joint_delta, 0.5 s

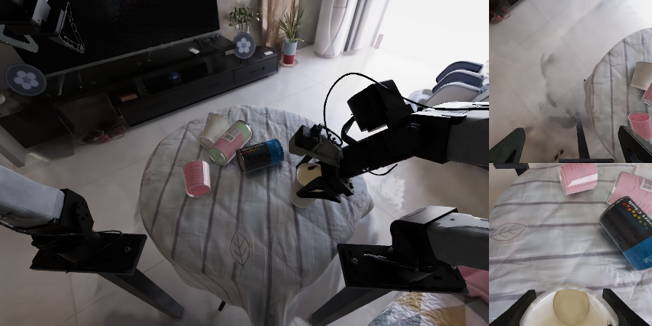R joints 26 51 24 -33 -37 -50, 139 -129 92, 10 72 -69, 100 -8 5, 66. L joints 13 76 97 -83 6 12, 274 358 311, 48 1 -88, 0 -100 -1, 92. Camera -156 -36 468, 67 6 -74, 6 -100 -3

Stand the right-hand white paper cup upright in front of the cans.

R641590566552577613499
